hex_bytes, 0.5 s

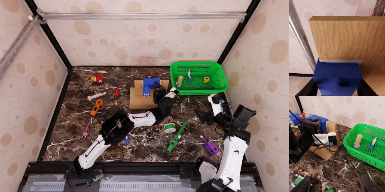R 291 677 360, -52 37 77, 83 2 55, 74. L 70 753 537, -26 0 96, 0 100 0, 56. Camera 912, 0 85 53, 100 0 0

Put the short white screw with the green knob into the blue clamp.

8008008008008008002D67E97C37968127E37C6033
